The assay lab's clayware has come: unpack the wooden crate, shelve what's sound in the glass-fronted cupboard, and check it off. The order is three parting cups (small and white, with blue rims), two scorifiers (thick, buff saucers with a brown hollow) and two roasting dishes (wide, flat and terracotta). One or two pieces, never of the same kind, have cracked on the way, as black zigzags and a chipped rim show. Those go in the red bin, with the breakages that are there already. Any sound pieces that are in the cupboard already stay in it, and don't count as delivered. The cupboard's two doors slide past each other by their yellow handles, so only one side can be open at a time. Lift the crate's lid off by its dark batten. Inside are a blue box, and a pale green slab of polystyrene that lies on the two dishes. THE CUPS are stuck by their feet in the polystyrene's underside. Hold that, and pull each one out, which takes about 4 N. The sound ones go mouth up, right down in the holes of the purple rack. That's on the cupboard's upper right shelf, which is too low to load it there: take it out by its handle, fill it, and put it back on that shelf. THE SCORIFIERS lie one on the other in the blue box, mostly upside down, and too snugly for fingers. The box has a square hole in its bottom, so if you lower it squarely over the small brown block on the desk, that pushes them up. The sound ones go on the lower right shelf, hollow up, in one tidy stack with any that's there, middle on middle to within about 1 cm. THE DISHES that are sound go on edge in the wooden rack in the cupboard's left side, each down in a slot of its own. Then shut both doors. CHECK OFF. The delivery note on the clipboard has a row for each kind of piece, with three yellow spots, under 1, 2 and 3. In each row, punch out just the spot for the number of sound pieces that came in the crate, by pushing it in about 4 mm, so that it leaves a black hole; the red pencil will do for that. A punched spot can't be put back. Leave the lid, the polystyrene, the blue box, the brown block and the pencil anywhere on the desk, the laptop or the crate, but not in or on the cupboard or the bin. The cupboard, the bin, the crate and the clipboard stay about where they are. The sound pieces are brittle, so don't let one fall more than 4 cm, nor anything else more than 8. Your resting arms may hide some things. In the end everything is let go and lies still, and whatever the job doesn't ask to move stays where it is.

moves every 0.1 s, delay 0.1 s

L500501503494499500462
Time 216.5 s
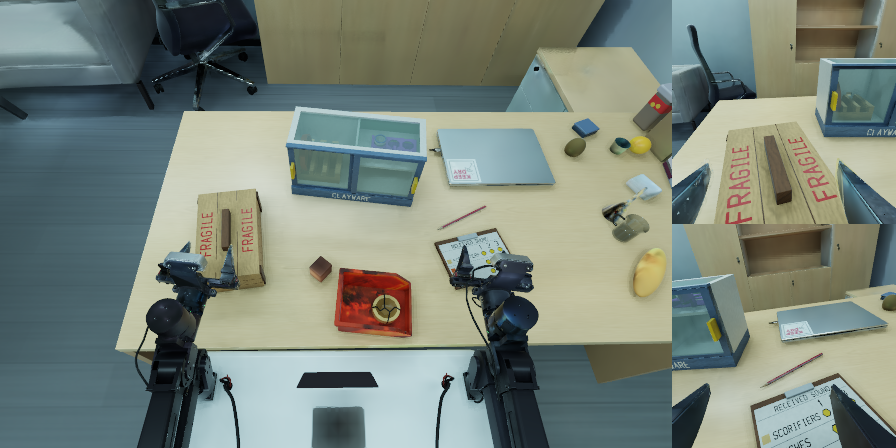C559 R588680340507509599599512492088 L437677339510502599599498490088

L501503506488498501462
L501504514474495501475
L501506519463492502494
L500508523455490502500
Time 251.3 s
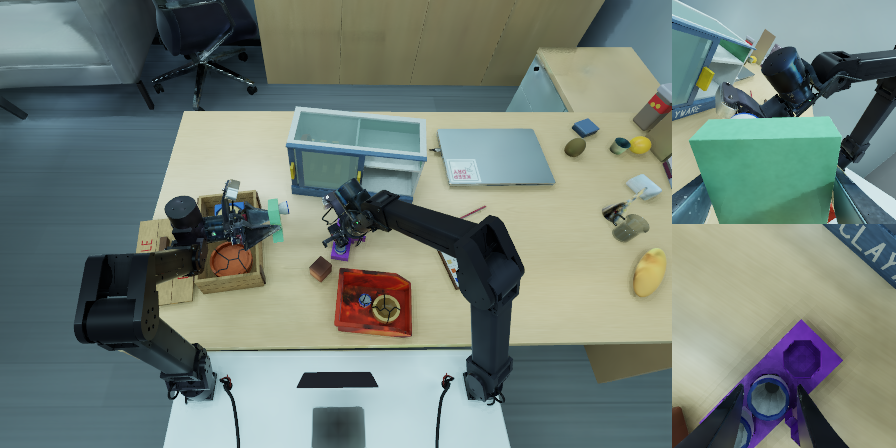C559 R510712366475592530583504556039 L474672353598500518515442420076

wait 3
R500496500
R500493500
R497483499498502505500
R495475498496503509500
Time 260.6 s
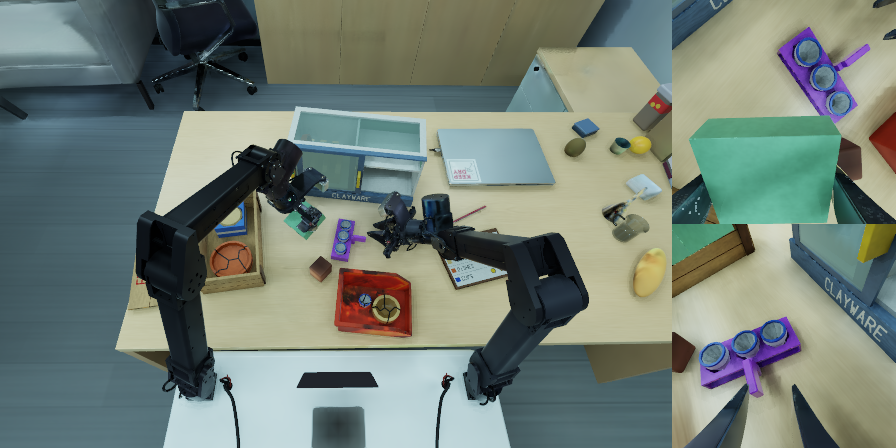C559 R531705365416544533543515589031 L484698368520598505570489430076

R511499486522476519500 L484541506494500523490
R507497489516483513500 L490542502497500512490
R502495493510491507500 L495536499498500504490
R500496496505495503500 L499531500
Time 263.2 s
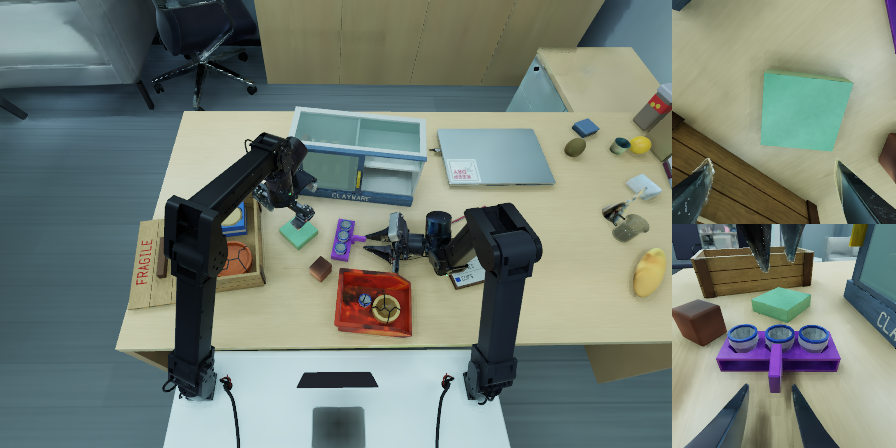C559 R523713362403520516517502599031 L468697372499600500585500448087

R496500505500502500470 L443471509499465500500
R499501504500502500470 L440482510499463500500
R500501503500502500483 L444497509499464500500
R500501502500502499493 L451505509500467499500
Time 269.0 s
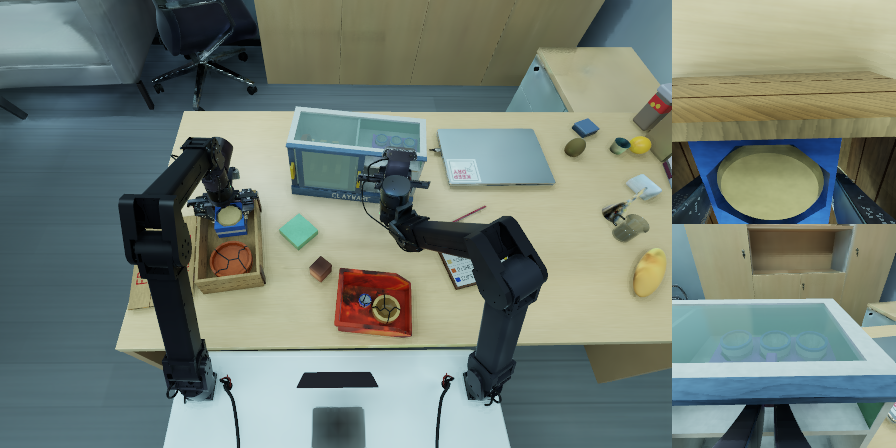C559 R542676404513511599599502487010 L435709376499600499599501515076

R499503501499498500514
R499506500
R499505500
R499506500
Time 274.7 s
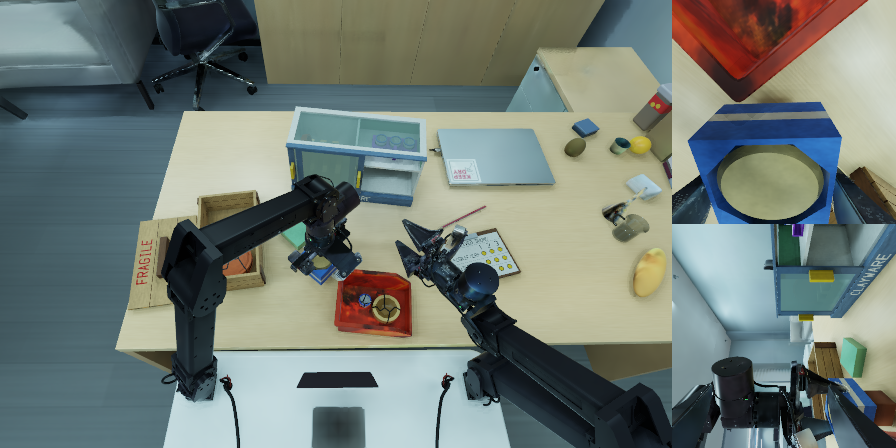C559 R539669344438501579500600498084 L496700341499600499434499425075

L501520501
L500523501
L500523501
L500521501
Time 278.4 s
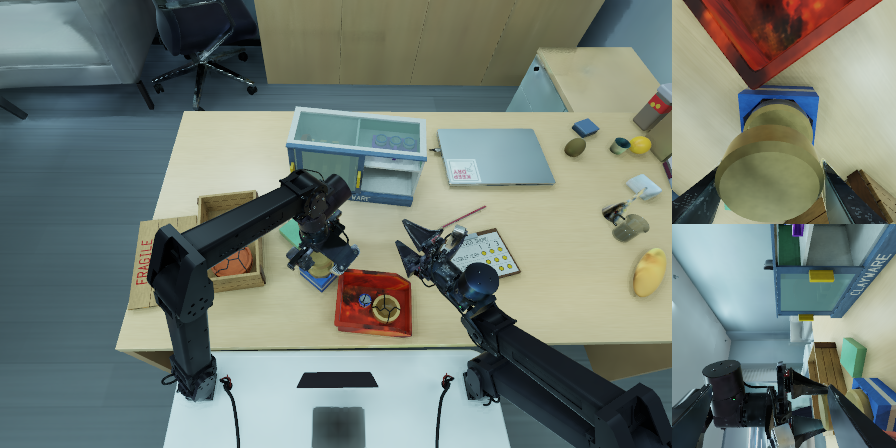C559 R539669344438501579500600498084 L494692342516599499444509418066

L499482509494477460490
L500481510495476456490
L501479513495476455490
R491501502500498500500 L502476514496476455490
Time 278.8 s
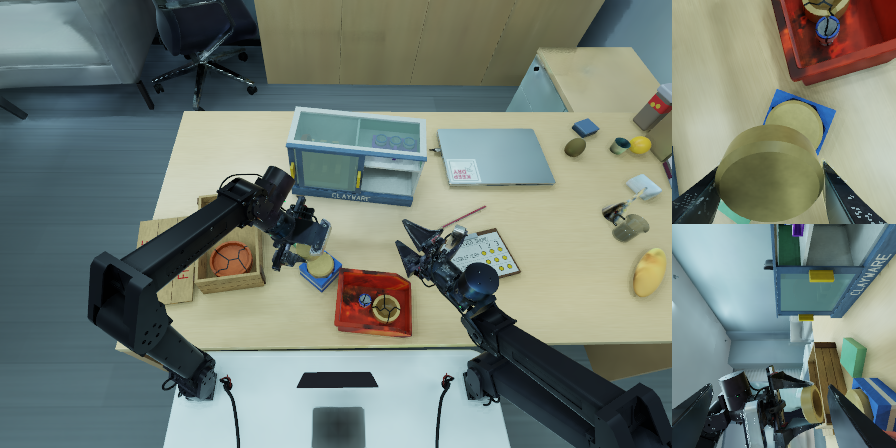C559 R539669344438501579500600498084 L490687345561579507481523405066

R483502503 L502475515496476455490
R464502508501495500500 L506472521496476454490
R450500513502494501500 L509470528496476453490
R443500514503493501500 L513469535497478456490
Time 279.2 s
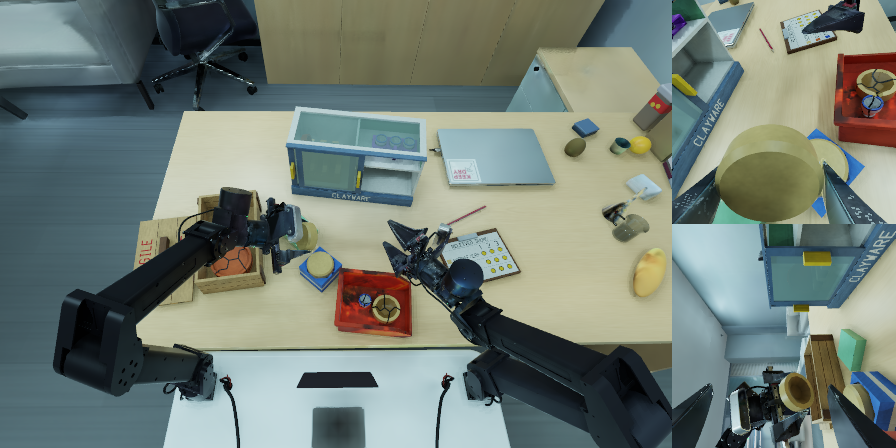C559 R526673346433505574502600496084 L491682351587539530525517405066

R443498514503494502500 L515467538498479459490
R457498511503496501500 L512472531499484469490
R472498508502497501500 L507476523500488478490
R488497505 L502484513502493488490
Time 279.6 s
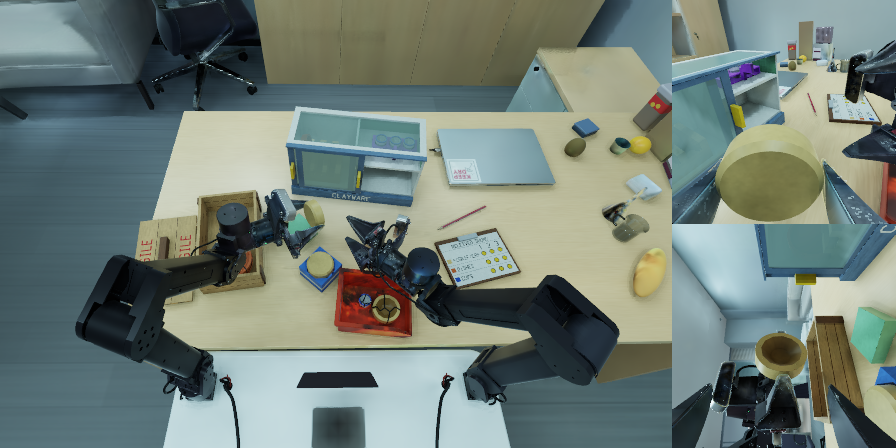C559 R509674350427503569502600498084 L495675362587506548548500412066

R495497502 L500491506502497494490
R499497500 L499495502502499497490
R499498500 L499496501
L499496501
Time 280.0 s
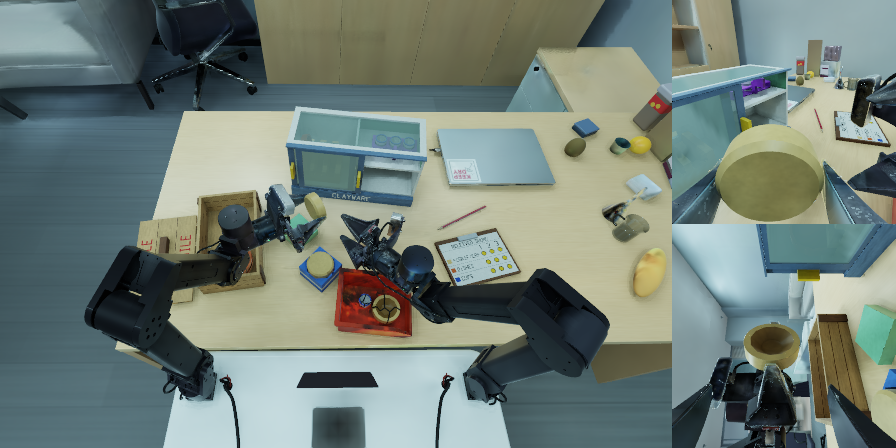C559 R508673350427502568501600498084 L495673363587502550550498413066

L499497501
L499498501
hold
hold
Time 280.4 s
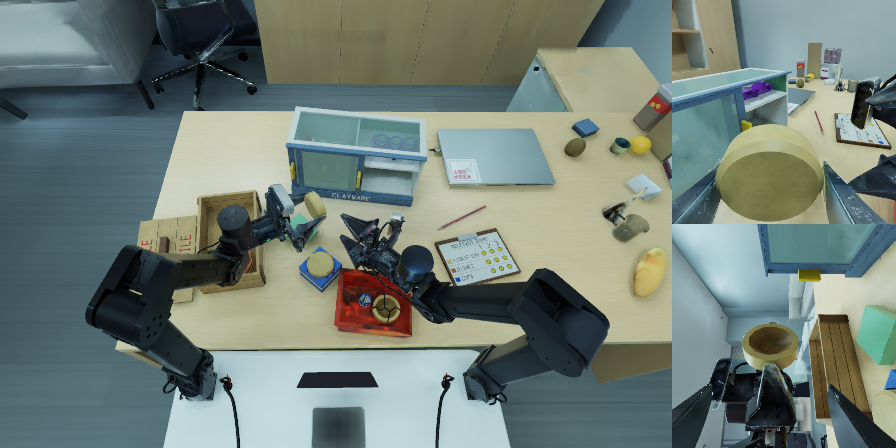C559 R508673350427502568501600499084 L495672363586501550550499414066

hold
hold
R497499503
R494499506500499501500
R486499513499498501500
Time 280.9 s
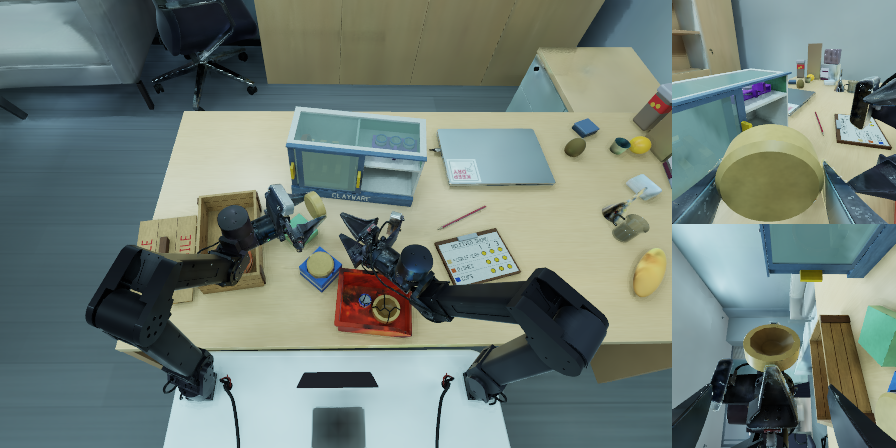C559 R506673351427501568501600499084 L495672363586501550550499414066

R480498518499497501500
R476499522498497501500
R475503523498498500500
R479505519
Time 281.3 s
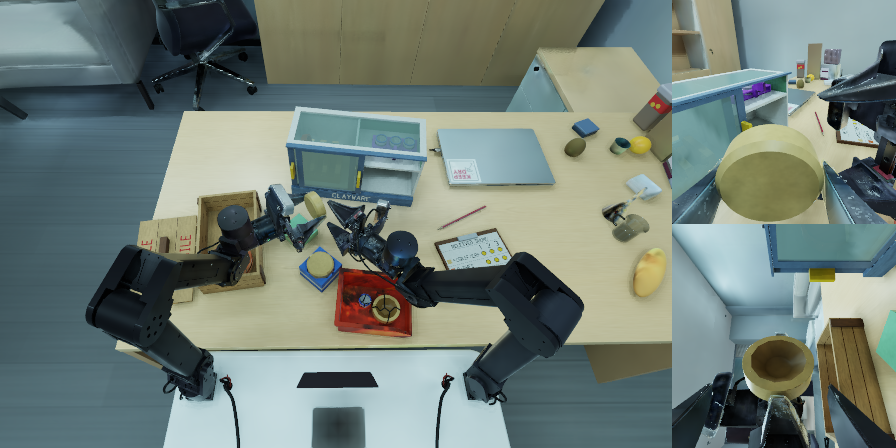C559 R498671359426500567499600500084 L495672363586501550550499414066

R483504515
R489504509
R493504505
R497504501498499500468
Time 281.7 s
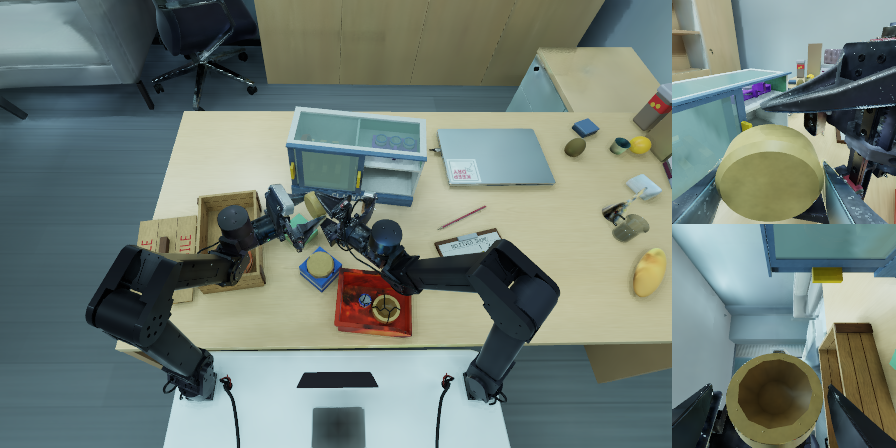C559 R493671363426500567499600499084 L495672363586501550550499414066

R498503500498499500468
R499503500498499500480
R500502500498499500488
R500502500499499500488
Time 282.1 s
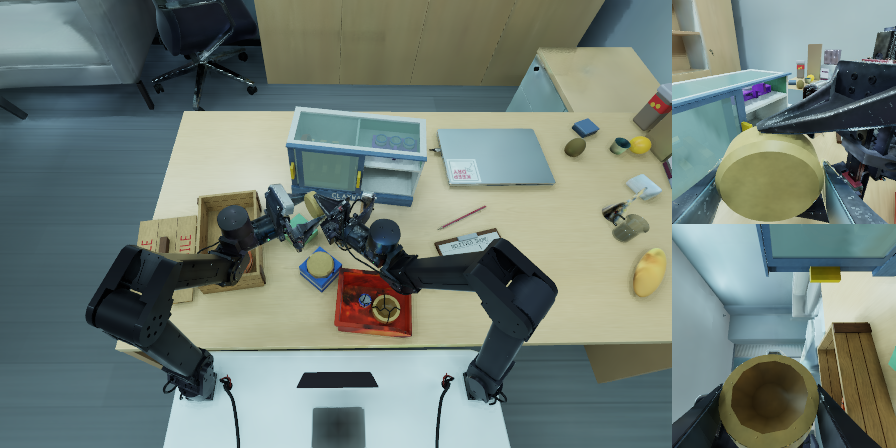C559 R493672364425500567499600499066 L495672363586500550550499414066

R500502500499499500488
L500501500500500501514
L500500499500500501514
L500500500500500500511
hold
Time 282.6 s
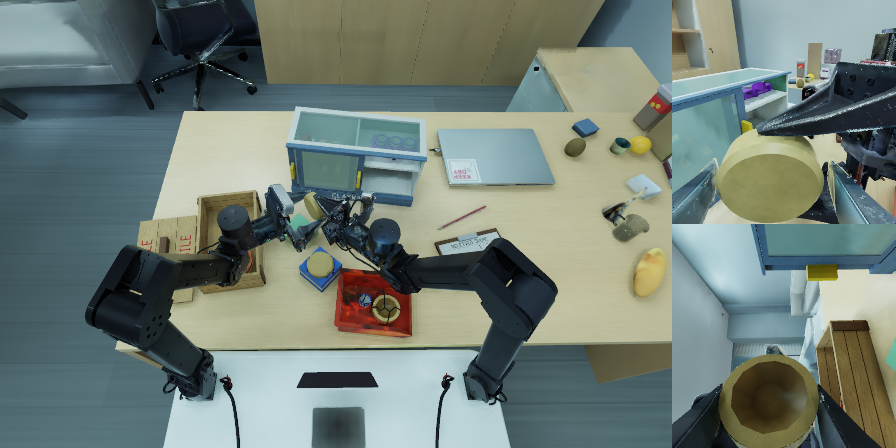C559 R493672363425501566500600497066 L495672363586501550550499414079

R503499502 L492500496
R505499503 L484501492499499501500
R513502506501502495490 L467501490494497506500
R521504509502504490490 L454503490488494511500
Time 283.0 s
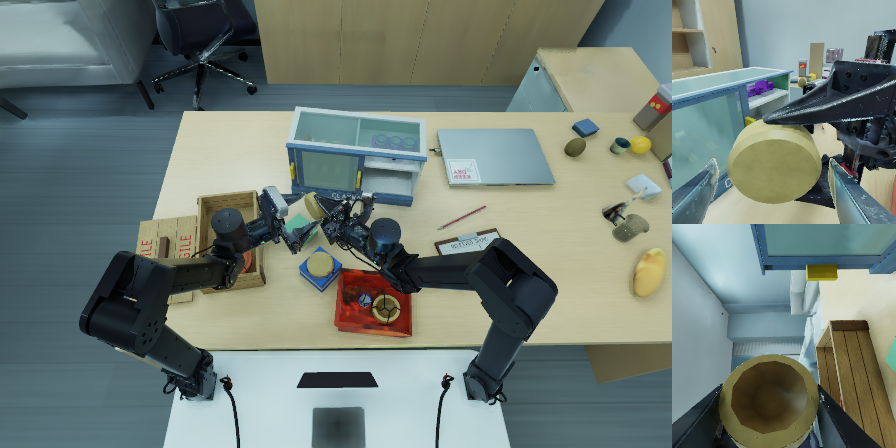C559 R494673364425502566501600497066 L489672361585503553553498415079

R532511513505508478490 L443511496477489520505
R538517514508510468490 L440518500468486526505
R544524516509513458490 L436522503462483531500
R547528517510515452490 L434526502459482533500
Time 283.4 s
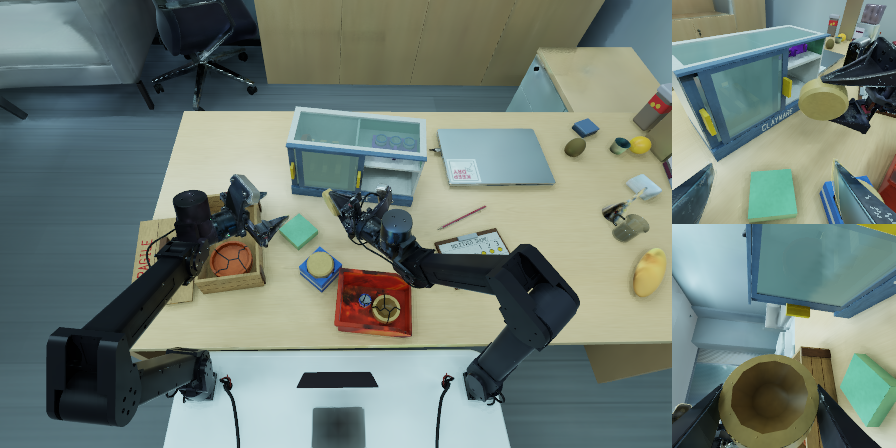C559 R507678370437520575534594504066 L466672363568542560569490429083

R548528517510515450490 L433526500459482534500
R549525518510515450490 L433523498459482533500
R550523519511516451490 L436519497462482531500
R551522519511516450490 L439515497464483530500
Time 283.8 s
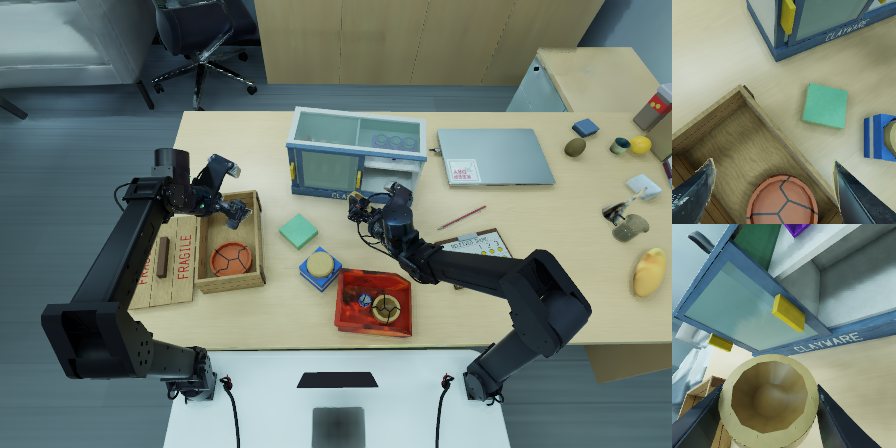C559 R524688377469537588582558504066 L441678366529587540588492453083

R548521517510515453490 L455511495472487522500
R545516516510514457490 L469508492480491515500
R533510511508511468490 L485504491489495507500
R524504507506508477490 L494501494495498503500
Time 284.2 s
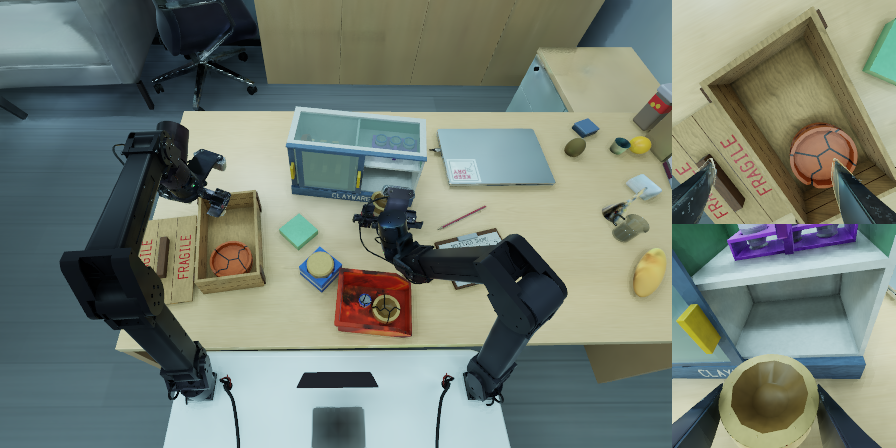C559 R539697383502533594599509494066 L428681365506598517594501465083

R513499504504504488490 L499500495
R507498501502502495490 L499500496
R503498500 L500501496
R503499500 L500501496
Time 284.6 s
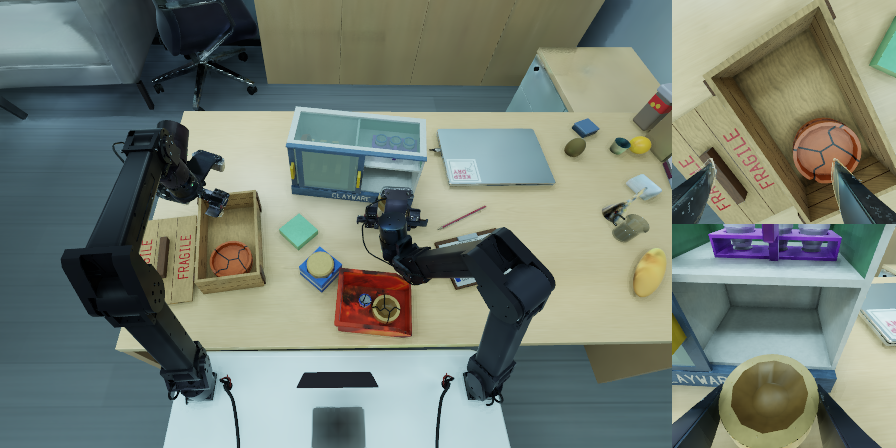C559 R541697385507530595600500493066 L428681365505598517594501465083

R503499499 L500500497
R503499499 L500500498
R502499500
hold
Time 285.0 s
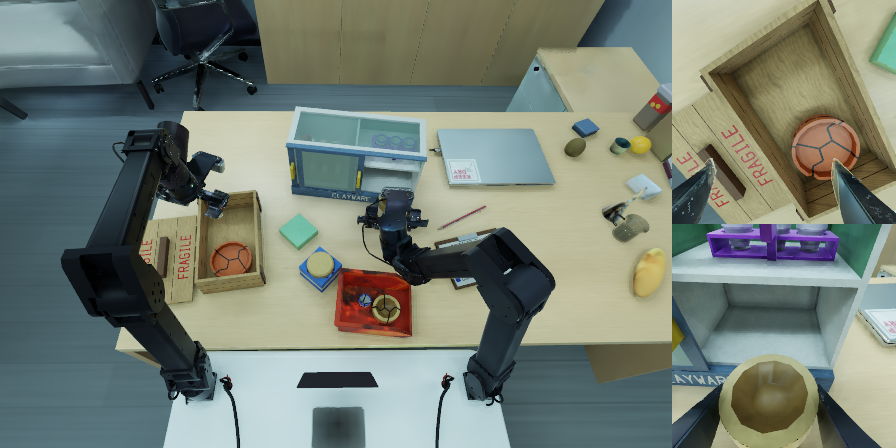C559 R542697385508530595600499492066 L428681364505599515594500466083

hold
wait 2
R500501503
R501504505
R502509512501500500490
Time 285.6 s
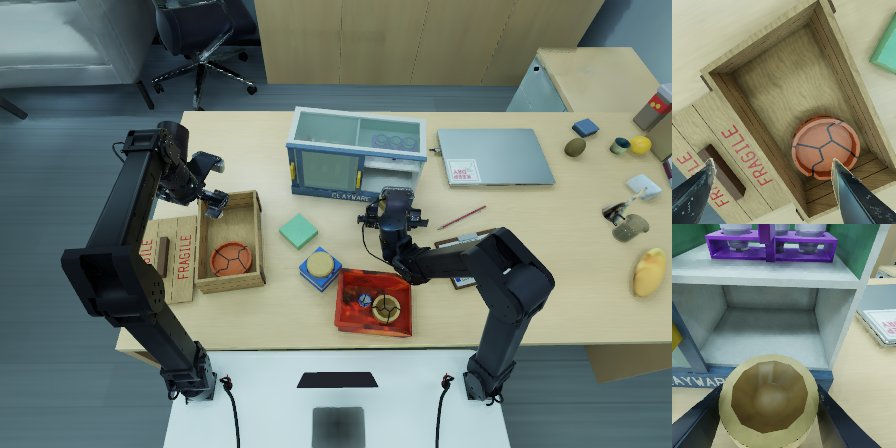C559 R542697385508529595600499491066 L428681364505599515594500466083

R502514517
R503513524501499499490
R502511528
R502506531
